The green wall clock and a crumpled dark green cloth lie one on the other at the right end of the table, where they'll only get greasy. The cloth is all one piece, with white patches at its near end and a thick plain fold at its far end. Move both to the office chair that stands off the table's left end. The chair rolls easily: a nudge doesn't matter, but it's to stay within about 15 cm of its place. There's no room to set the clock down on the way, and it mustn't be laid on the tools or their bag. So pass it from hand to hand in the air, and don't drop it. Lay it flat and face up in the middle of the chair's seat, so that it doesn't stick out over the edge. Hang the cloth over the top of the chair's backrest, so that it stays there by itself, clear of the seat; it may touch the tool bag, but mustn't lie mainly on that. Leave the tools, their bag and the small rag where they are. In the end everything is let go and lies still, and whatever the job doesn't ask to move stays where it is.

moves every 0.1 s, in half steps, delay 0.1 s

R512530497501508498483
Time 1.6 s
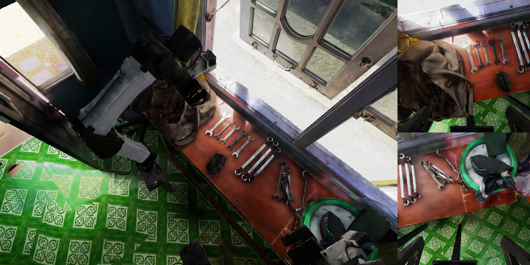C566 R570639233539589525553501415095 L498640350537590523554499416094

R525560494500518497483
R544602488501530496491
R565618486504542488500
R582624487506548482500
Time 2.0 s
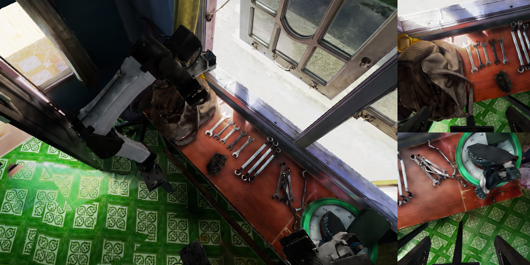C566 R570650232536591522549502413079 L498640350537590523554499416094

R594620488505552476500
R602614487506554472500
R605618486506556472500
R597606488508550473500
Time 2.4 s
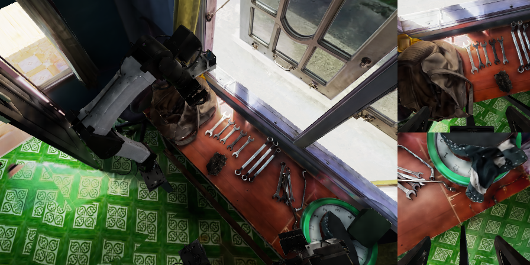C566 R578678229541591510526499403079 L498640350537590523554499416094

R590590490506546475500
R578552493508536473500
R565530494505530476500
R546508495504520481500
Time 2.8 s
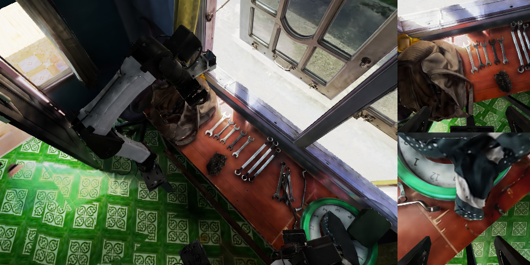C566 R587695227547588502507499400079 L498640350537590523554499416094

R531498496504514485500
R518496496503508490500
R509500494500506493500
R506500495500506497500
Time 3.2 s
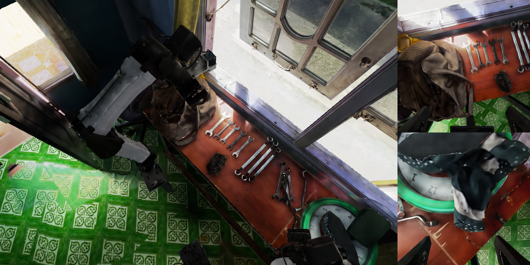C566 R591695227552586501502500400079 L498640350537590523554499416094

R506500495
R505498496
R505500496
R504500498
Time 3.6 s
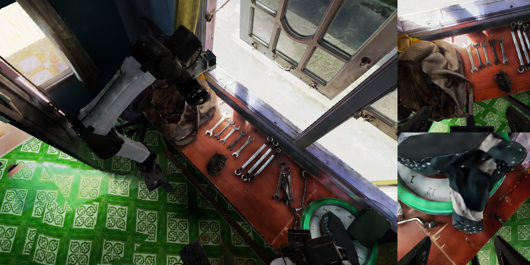C566 R592695227553585500500500400079 L498640350537590523554499416094

hold
hold
hold
hold
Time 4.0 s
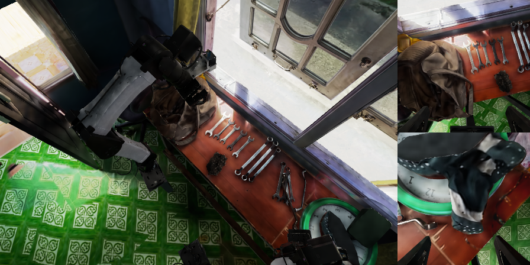C566 R592695227553585500500500400079 L498640350537590523554499416094

hold
R504510498500500493500
R506524492500500487500
R510546487500502483500
R514560485500502480500
R525552494499500482500
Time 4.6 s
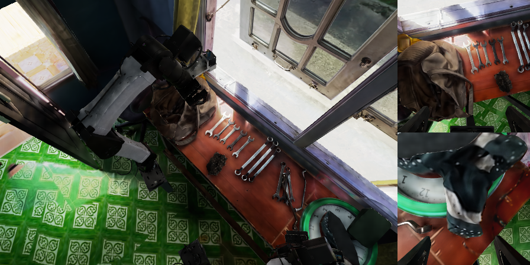C566 R592699225555583499498500400079 L498640350537590523554499416094

R532540501499498484500
R534518505501496486500
R526510502501496488500
R514506501500496493500
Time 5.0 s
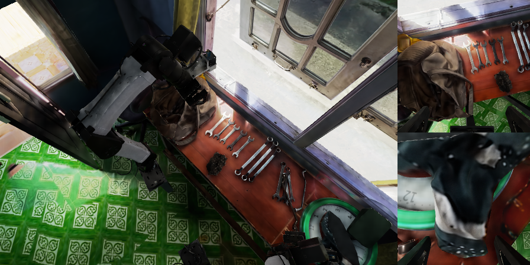C566 R595708224560580498497501400079 L498640350537590523554499416094

R503506502
R498506503
R495506504
R493506502
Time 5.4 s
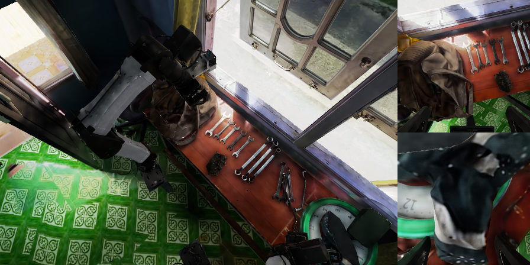C566 R597708224562578499496501400079 L498640350537590523554499416094

R493508502
R493506502
R495504504
R498502503
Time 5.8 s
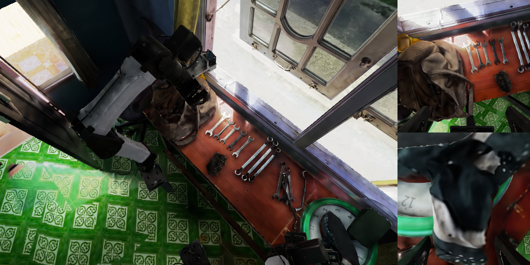C566 R597709224562579499497500400079 L498640350537590523554499416094

hold
hold
hold
hold
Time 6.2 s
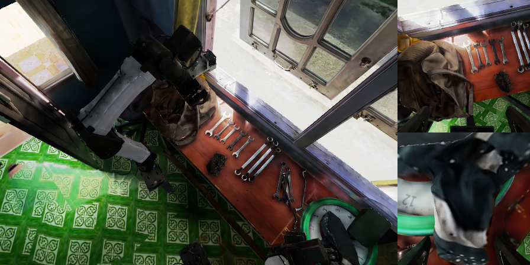C566 R597709224562579499498501400079 L498640350537590523554499416094

R500500500500502500495
R500500500500502500495
R500500500500502500492
R500500500500502500492
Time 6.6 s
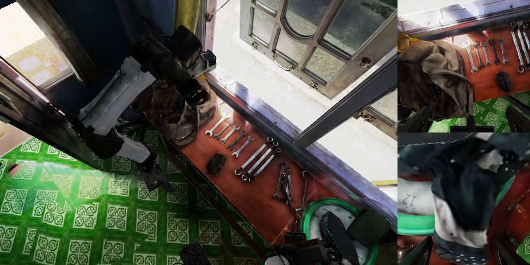C566 R596709224562579500498501400073 L498640350537590523554499416094

R498500499500502500492
R500500497498502499492
R500500497498502499492
R500500497500502500492
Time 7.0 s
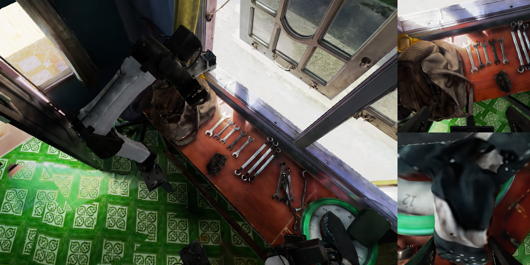C566 R596709224562579499498501400062 L498640350537590523554499416094

R501498498500500500492
R501498498500500500492
R500498500500500500492
R502498501500500500492
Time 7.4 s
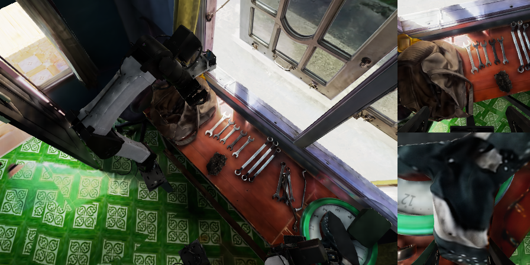C566 R596709224562579499498500400053 L498640350537590523554499416094

R502498501500500500495
R501498498500500500495
R501498498500500500506
hold
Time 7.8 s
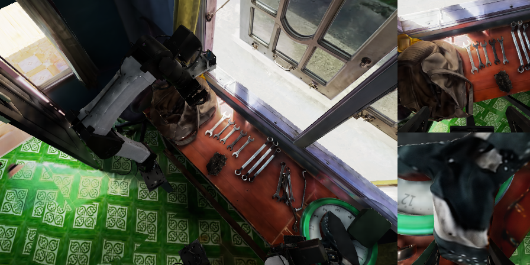C566 R596709224562579499498500400053 L498640350537590523554499416094

R505480504500500503500
R508460506500500507500
R512430507500500510500
R516404509502500511500
R517390510502498514500
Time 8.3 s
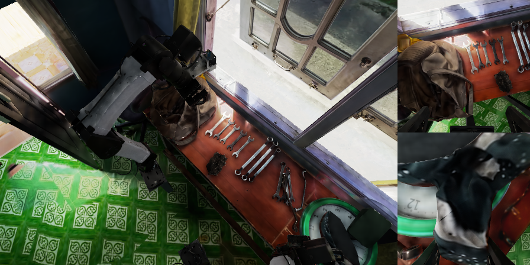C566 R598703225559581498498499400053 L498640350537590523554499416094

R512392514501496518500
R511396516500490523500
R508400516499488524500
R512404517498484526500
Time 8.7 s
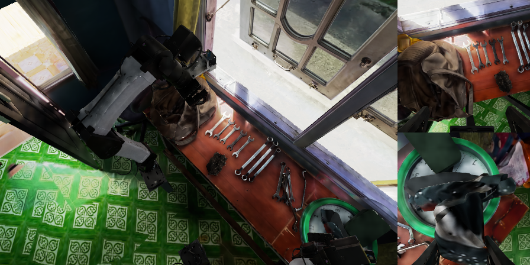C566 R606682228558581500499501400053 L498640350537590523554499416094

R512410517497482528500
R511408516496478525500
R506400515497476520500
R497388510498474509500
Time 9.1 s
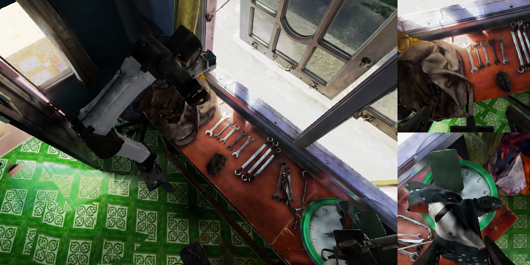C566 R613663232554584504506501400053 L498640350537590523554499416094

R490378507499474502500
R483372502500472493500
R485366504502470487500
R476384515501470488500
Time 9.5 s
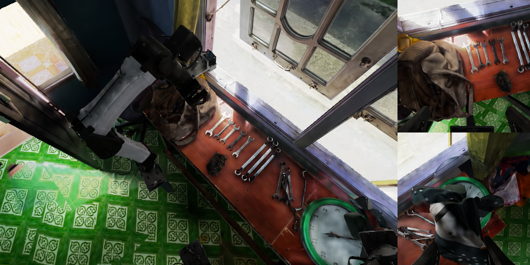C566 R615643233557581509514501401053 L498640350537590523554499416094

R470402527500468490500
R449446552500468497500 L514514485502506491500
R433478570498466503500 L527526470505512484500
R416502592497464508500 L546542449508520469500
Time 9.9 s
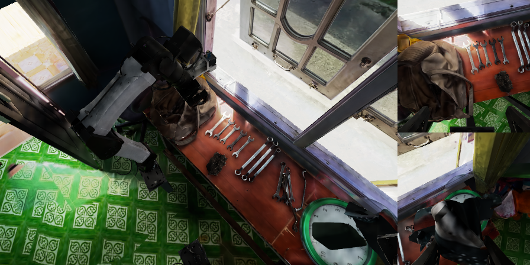C566 R612624236564575517527500404053 L498642350537590522553499415094

R407498598499464504500 L565540436512524454500
R402488594502468501500 L579538434514526445500
R406484589501470498500 L590534437516526439500
R408486589501472498500 L598528443515526436500
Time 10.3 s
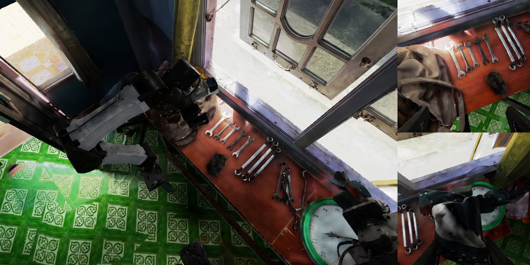C566 R601626250556579525542499409053 L502653339549585519542496409094

R411494586502476501500 L599526442514526435500
R413496582502478501500 L600518443513526432500
R414496581502480501500 L600514440514526431500
R420494573502482501500 L598508439513526430500
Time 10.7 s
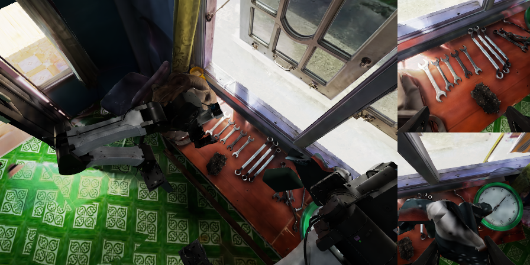C566 R587626266551579534557499418053 L513667327569571513526493404094

R427492568502484501500 L598502439514526428500
R439492554502486501500 L598496439514524425500
R448492549503488500500 L597492438515524424500
R462494541503492500500 L588482446511520428500
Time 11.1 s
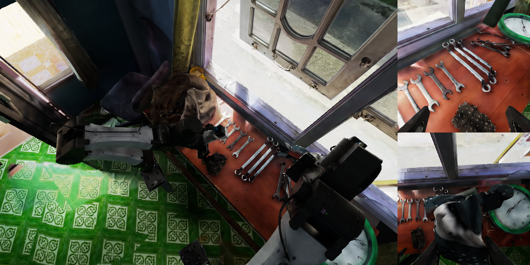C566 R573626279545580540567499426053 L526681313586550500504493400094

R471498536502492501500 L581462456511518428500
R481498526 L566438469509512432500
R487496520 L553422480508508436500
R492494511 L533418490507504448500
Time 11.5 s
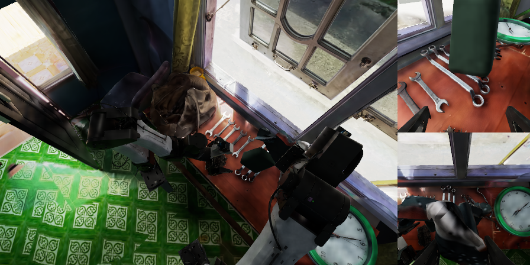C566 R569626284543580542570500429053 L534691306592539493494495400094

R496492509 L521428496504502461500
R498492506 L510446500504500475500
R498492506 L506466499502500484500
R498492506 L503478500503500490500
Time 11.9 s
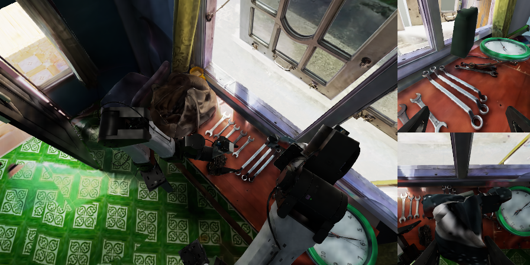C566 R568626285543580541570500428053 L538683304597522491492498400094

R498494506 L503480500502500491500
R498494506 L501486498502500494500
R496498505 L500492500
R498498503 L500496500
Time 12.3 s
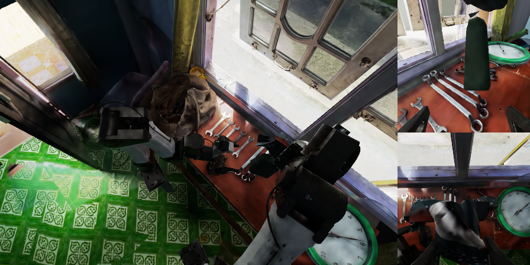C566 R568626285543580542570500429053 L539681304598519491491499400094

hold
hold
hold
hold
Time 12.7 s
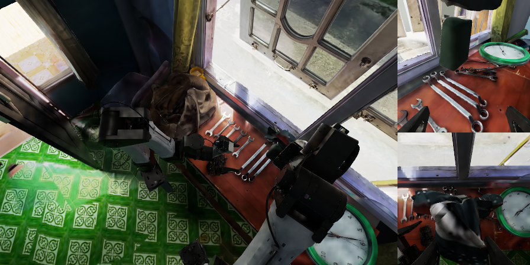C566 R568626285543580542570500429053 L539681304598518491491500400094

hold
hold
hold
hold
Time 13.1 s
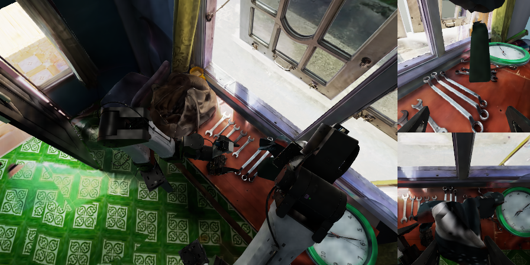C566 R568626285543580542570500429053 L539680304598518492491500400094

hold
hold
hold
hold
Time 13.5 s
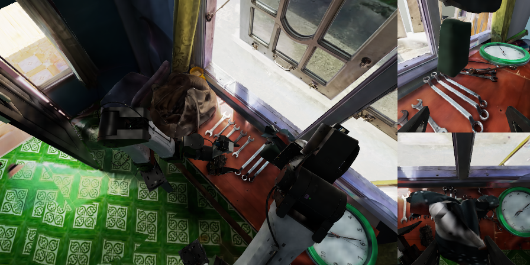C566 R568626285543580542570500429053 L539680304598518492491500400094

hold
hold
hold
hold
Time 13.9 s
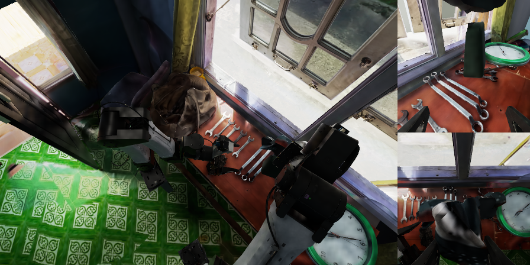C566 R568626285543580542570500429053 L539680304598518492491500400094

hold
hold
hold
hold
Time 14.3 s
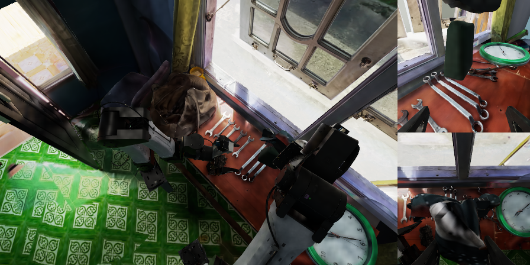C566 R568626286543580542570500429053 L539680304598518492491500400094

hold
hold
hold
hold
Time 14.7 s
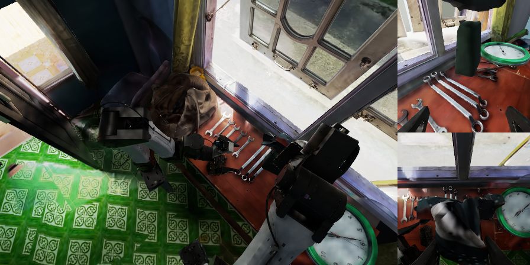C566 R568626286543580542570500429053 L539680304598518492491500400094

hold
hold
hold
hold
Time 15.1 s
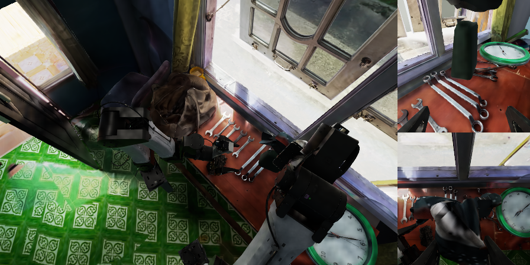C566 R568626286543580542570500429053 L539681304598518492491500400094

hold
hold
hold
hold
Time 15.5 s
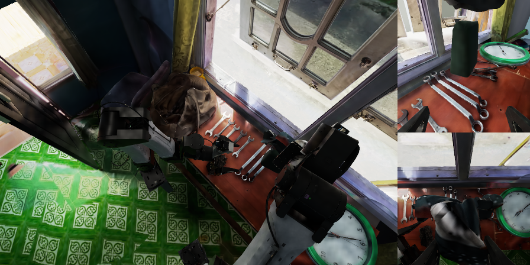C566 R568626286543580542570500429053 L539681304598518491491500400094

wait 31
L517496500500506500500
L533492500500512500500
L561486498500522500500
L578486499500530500500
L586494492500534503500
L582500484500534503500
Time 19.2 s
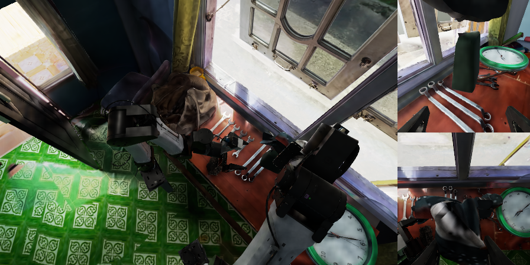C566 R568626286543580542570500429053 L548677306597516485484500401094

L580510473502528504500
L578518469501520506500
L570522470501512506500
L562522471499508504500
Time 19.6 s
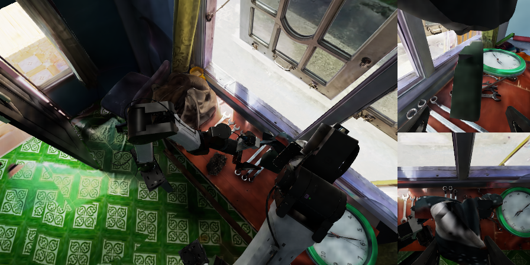C566 R568626286543580542570500429053 L561677304595516475474500403094

L547520478500506503500
L536516489
L522512497
L514510498
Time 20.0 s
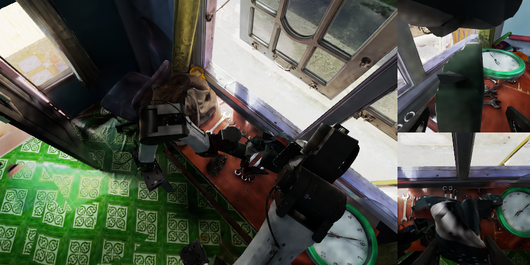C566 R568626286543580542570500429053 L568678300594517471471499404094

L511510498
L511510498
L511510498
L511510498
L507510498
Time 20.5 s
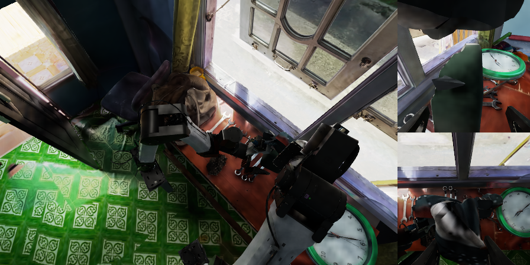C566 R568626286543580542570500429053 L569678300594517471471499404094

L503508500
hold
hold
hold
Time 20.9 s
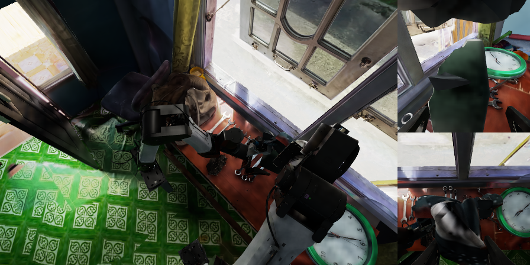C566 R568626286543580542570500429053 L569680300594518471471499404094

hold
L500500500500500500460
L500500500500500500460
L500500500500500500460
L500500500500500500460
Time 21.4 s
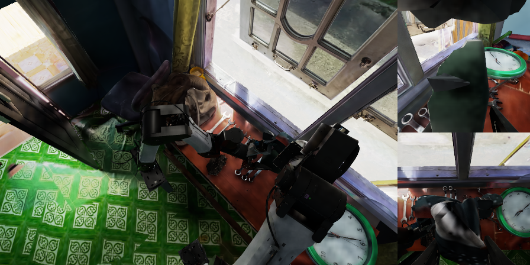C566 R568626286543580542570500429053 L569680300594518471471499404051

L500500500500500500460
L500500500500500500471
L500500500500500500474
L500500500500500500474
